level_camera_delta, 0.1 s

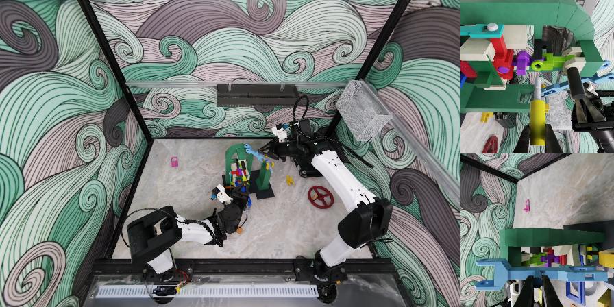R 134 599 517, -74 56 38, 64 76 12, 10. L 62 687 407, 34 0 94, 0 -100 0, 15. Camera 887, 0 76 64, 100 0 0

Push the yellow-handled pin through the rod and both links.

R503505500500500500490 L500500500500500500485
